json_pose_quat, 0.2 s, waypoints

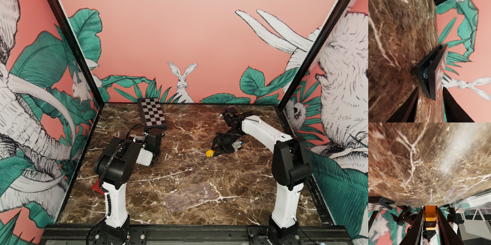R 332 -87 103, -14 50 -85, -97 -25 1, 25. L 476 239 62, 88 28 -39, 43 -10 90, 43. Camera -124 67 878, 64 -1 -77, 0 -100 2
{"right": {"position": [0.332, -0.087, 0.103], "rotation": [0.162, -0.760, 0.590, 0.220], "gripper": 0.025}, "left": {"position": [0.476, 0.239, 0.062], "rotation": [0.276, 0.564, 0.613, 0.480], "gripper": 0.043}}

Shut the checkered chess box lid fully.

{"right": {"position": [0.330, -0.085, 0.106], "rotation": [0.166, -0.758, 0.590, 0.223], "gripper": 0.021}}
